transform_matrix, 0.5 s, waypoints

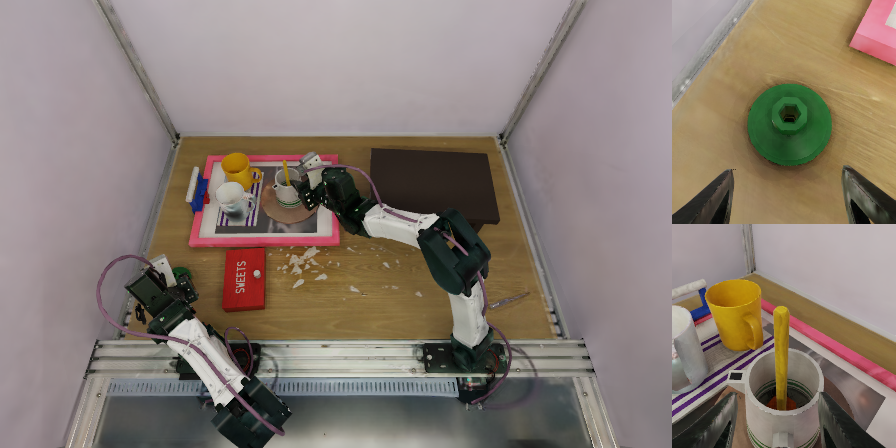R 427 112 178, 68 67 -29, 70 -72 0, 35. L 160 427 77, 60 36 -71, 51 -86 -1, 49. Camera -173 16 950, 51 0 -86, 0 -100 0
right matrix: 0.207 0.699 0.685 0.427 0.208 -0.715 0.667 0.112 0.956 0.004 -0.293 0.178; gripper: 0.035
left matrix: 0.620 0.507 0.600 0.160 0.355 -0.862 0.361 0.427 0.700 -0.011 -0.714 0.077; gripper: 0.049

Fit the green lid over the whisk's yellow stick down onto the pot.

right matrix: 0.217 0.707 0.673 0.426 0.215 -0.707 0.674 0.112 0.952 -0.002 -0.306 0.170; gripper: 0.036
left matrix: 0.600 0.504 0.621 0.164 0.345 -0.864 0.367 0.429 0.722 -0.006 -0.692 0.079
